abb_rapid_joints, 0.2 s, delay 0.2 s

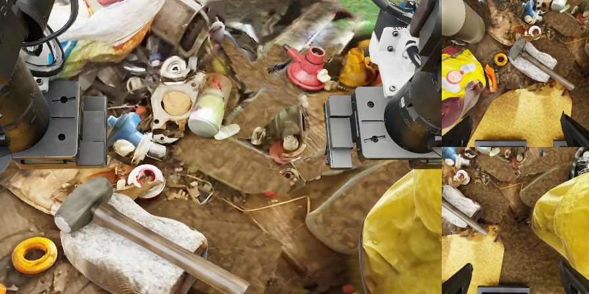R joints -13 77 98 -84 -6 -11, 278 -213 340, 47 0 -88, 1 -100 0, 92. L joints -16 78 100 -85 -6 -14, 276 113 348, 48 -1 -88, 0 -100 1, 92. Camera -125 -2 735, 72 -10 -69, -7 -100 6
T_ROB_R: MoveAbsJ [-12.6,77.5,98.4,-83.9,-5.7,-11.3], vmax, fine, tool0;
T_ROB_R: g_MoveTo 91.8;
T_ROB_L: MoveAbsJ [-15.8,77.9,100.1,-84.5,-6.3,-14.0], vmax, fine, tool0;
T_ROB_L: g_MoveTo 91.8;

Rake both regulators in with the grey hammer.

T_ROB_R: MoveAbsJ [-10.7,73.7,88.1,-76.1,-9.3,-15.0], vmax, fine, tool0;
T_ROB_R: g_MoveTo 86.8;
